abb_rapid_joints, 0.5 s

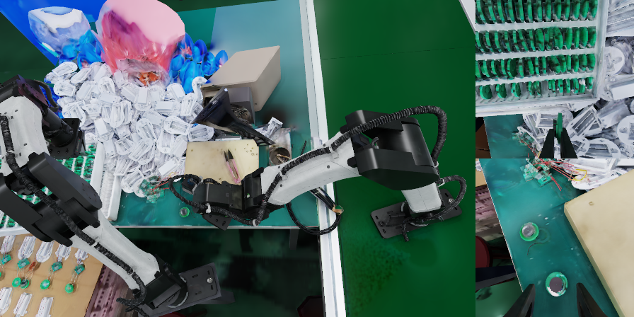R joints 76 117 76 -12 16 24, 172 168 43, 41 49 -77, 73 -68 -4, 42. L joints 19 115 110 -76 -4 -56, 392 455 152, 12 12 -98, 96 -26 9, 6. Camera -105 58 755, 48 1 -88, -27 -95 -15
T_ROB_R: MoveAbsJ [75.8,117.0,75.8,-11.9,16.3,23.8], vmax, fine, tool0;
T_ROB_R: g_MoveTo 41.9;
T_ROB_L: MoveAbsJ [18.8,115.0,109.7,-75.7,-4.3,-56.1], vmax, fine, tool0;
T_ROB_L: g_MoveTo 6.5;

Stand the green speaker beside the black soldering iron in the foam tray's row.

T_ROB_R: MoveAbsJ [76.5,118.3,75.4,-9.4,19.8,25.2], vmax, fine, tool0;
T_ROB_R: g_MoveTo 42.4;
T_ROB_L: MoveAbsJ [20.0,117.5,105.2,-71.6,-9.2,-57.2], vmax, fine, tool0;
T_ROB_L: g_MoveTo 1.6;
